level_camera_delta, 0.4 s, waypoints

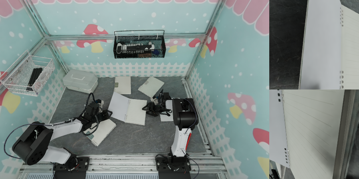R 80 847 484, -83 54 15, 54 84 -8, 60. L -185 808 440, 50 64 59, 81 -58 -5, 24. Camera 882, 0 77 64, 100 1 0

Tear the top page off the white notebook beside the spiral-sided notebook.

R481489505494503497499 L487499511502505455499
